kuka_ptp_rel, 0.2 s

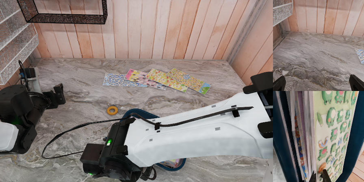R joints 76 113 75 -68 38 21, 171 -40 65, 54 -35 -76, 67 -36 65, 9. L joints 0 88 17 61 -4 -4, 384 320 126, 98 8 -19, 9 -99 6, 91. Camera -48 25 534, 71 -5 -70, -3 -100 4

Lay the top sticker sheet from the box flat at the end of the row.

R: PTP_REL {A1 0.33, A2 -1.09, A3 1.88, A4 -3.45, A5 1.42, A6 0.97}
R: GRIP(0.0)
